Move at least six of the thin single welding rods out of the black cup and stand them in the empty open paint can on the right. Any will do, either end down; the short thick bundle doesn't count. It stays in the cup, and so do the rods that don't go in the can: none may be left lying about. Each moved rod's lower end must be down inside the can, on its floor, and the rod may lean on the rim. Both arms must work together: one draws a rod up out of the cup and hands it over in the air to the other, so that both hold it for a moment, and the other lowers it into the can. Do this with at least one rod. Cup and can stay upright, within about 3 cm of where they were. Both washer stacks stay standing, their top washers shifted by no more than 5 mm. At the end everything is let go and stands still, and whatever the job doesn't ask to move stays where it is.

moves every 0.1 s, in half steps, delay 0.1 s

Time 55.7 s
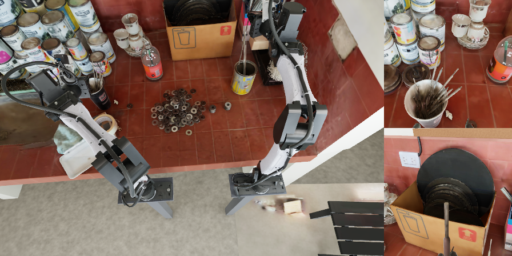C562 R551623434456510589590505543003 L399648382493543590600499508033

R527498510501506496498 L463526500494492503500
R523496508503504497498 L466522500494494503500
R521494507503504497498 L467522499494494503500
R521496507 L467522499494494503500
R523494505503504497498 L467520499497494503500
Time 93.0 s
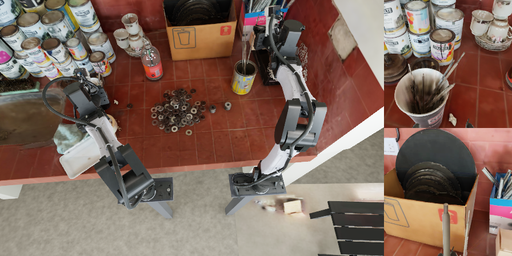C562 R561639436465512593594504535003 L402665385474537589596501528033

hold
hold
hold
hold
R499510504499500501498 L500498506504500504500
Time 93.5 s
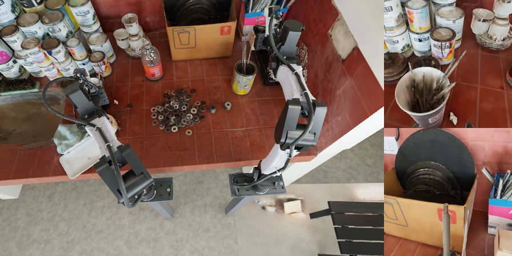C562 R561639436465512593594503535003 L402665385474538589596501528033

R497522506496500501498 L500498514506500508500
R493546513490500501498 L502502527511502517500
R490568516484498502498 L505512535513502524500
R487588518482498502498 L509520542513504527500
R487600516480498500498 L509524545513504530500
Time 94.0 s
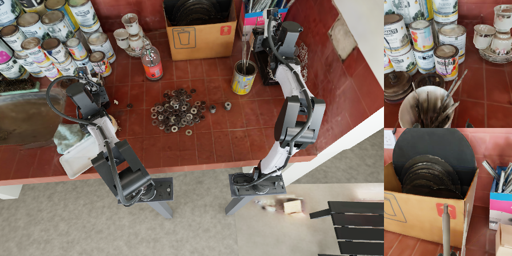C562 R561644438465515592594504535003 L401663390471525592596510528033

R487580507483498500498 L507522530507502521500
R489590503480498500498 L509524528504502521500
R487598502480498500498 L509512537513504527500
R487590499480498500498 L510512530510504521500
R487598499479498499498 L510526532503504517500
